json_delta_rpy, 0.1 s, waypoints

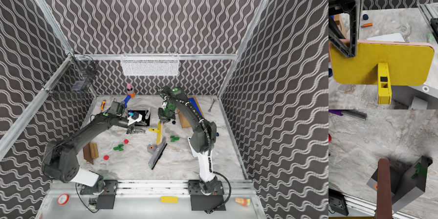R 320 -50 207, -15 37 -92, -1 -93 -37, 10. L 277 53 223, -5 -92 -39, -100 6 0, 42. Camera -105 -61 883, 62 0 -79, 0 -100 1

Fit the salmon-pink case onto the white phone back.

{"right": {"position": {"x": -0.7, "y": -0.8, "z": 0.1}, "rotation": {"roll": -0.6, "pitch": 0.2, "yaw": -0.4}, "grip": 0.00}, "left": {"position": {"x": 1.8, "y": -22.2, "z": -14.0}, "rotation": {"roll": 3.1, "pitch": -4.7, "yaw": 1.0}, "grip": 0.45}}
